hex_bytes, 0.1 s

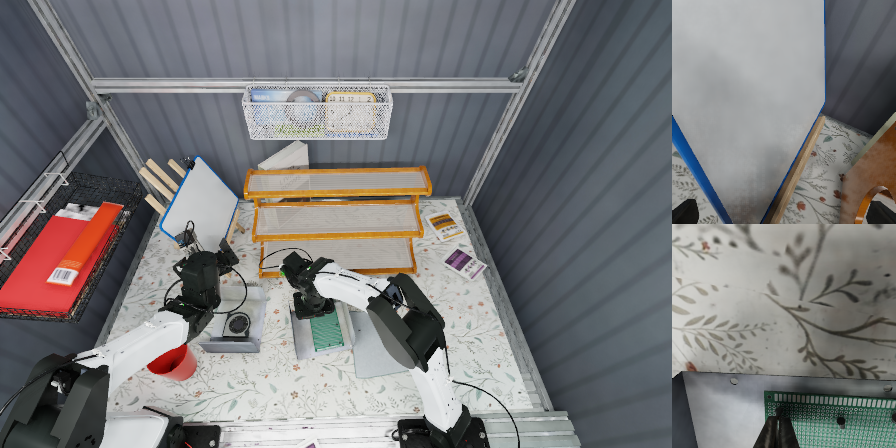R -56 858 379, -10 99 8, 97 7 22, 2. L -329 689 477, -31 28 91, 90 -21 38, 92. Camera 880, 1 77 64, 100 -1 0

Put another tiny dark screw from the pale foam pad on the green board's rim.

7FE803809800800800FFF800800800800800800000
